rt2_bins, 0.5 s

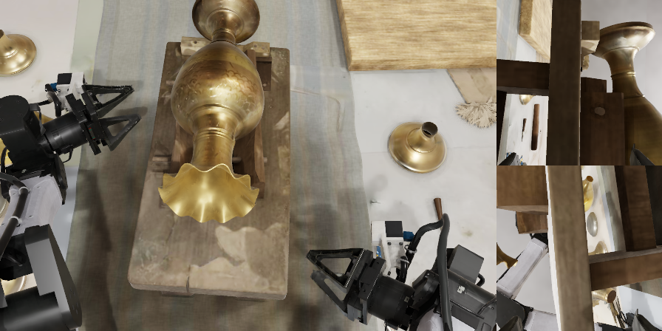R 202 -126 253, 50 83 -26, -16 -21 -96, 69. L 491 176 242, 51 -86 -3, 7 1 100, 70. Camera 4 -3 970, 45 -3 -89, -1 -100 3

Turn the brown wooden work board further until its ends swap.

0 128 128 128 127 129 127 61 128 128 128 128 128 128 61
